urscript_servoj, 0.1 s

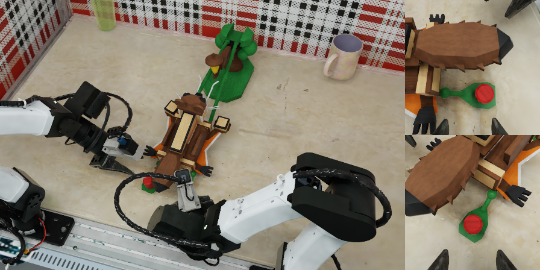R joints 93 79 26 -7 51 46, 117 -43 59, 76 36 -54, 48 -87 10, 46. L joints -25 67 28 -22 38 68, 179 110 68, 10 -72 -69, -96 12 -26, 43. Camera -397 -216 952, 62 17 -77, 27 -96 0
servoj([1.6184, 1.3715, 0.4554, -0.1138, 0.8857, 0.8010]) # right
rq_move(131) # right
servoj([-0.4300, 1.1639, 0.4867, -0.3812, 0.6580, 1.1931]) # left
rq_move(138) # left

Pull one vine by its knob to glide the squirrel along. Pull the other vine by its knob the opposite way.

servoj([1.6047, 1.3934, 0.4498, -0.0840, 0.8719, 0.7757]) # right
rq_move(130) # right
servoj([-0.4387, 1.1674, 0.4570, -0.3662, 0.6889, 1.1868]) # left
rq_move(137) # left
